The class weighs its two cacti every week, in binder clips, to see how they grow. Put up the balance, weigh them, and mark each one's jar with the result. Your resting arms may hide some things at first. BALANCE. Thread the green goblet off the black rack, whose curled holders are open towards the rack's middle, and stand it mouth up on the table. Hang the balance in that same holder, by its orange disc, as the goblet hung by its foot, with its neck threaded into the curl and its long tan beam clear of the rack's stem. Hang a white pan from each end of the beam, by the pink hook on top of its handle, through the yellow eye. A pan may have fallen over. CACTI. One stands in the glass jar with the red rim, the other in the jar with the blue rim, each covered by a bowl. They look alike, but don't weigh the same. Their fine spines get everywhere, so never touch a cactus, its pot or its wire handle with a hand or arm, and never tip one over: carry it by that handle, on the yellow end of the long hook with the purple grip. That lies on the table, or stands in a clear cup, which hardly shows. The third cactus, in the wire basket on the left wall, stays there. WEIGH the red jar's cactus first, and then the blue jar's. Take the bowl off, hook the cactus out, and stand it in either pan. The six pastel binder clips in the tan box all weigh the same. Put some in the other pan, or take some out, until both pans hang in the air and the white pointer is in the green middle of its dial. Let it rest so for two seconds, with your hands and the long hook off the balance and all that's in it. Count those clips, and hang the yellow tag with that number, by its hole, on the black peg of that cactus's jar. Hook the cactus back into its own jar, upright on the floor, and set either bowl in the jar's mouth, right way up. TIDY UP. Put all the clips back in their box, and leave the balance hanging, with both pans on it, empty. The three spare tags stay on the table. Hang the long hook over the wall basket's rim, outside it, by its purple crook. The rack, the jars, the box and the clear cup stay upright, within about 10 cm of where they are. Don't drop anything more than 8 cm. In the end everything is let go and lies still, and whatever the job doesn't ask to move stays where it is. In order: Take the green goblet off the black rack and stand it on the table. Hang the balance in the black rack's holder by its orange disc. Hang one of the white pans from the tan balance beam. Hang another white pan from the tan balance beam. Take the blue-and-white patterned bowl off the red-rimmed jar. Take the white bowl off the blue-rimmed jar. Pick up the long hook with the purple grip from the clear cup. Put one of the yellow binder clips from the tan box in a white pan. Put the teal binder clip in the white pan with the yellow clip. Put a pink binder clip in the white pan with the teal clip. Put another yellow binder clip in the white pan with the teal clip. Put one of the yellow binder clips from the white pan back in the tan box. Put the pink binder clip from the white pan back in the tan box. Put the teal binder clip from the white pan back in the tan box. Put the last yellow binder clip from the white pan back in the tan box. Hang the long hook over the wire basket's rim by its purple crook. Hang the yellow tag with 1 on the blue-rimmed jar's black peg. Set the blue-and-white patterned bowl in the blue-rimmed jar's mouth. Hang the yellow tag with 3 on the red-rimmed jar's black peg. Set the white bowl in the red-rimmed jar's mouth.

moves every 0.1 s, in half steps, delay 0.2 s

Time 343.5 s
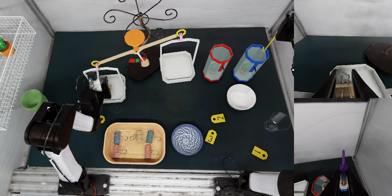C567 R599619367517526595598500483014 L435701363504526596600498497031

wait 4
L500508500498496498500
L500514500498492496500
L500520500496490494500
L498526498496486494500
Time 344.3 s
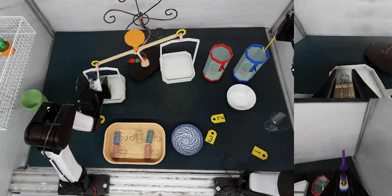C567 R599619367517526595598500483014 L435701363503526596600499497031

L500528496494490494500
L502536496492488495500
L498538496492488495500
L500538496492490495500
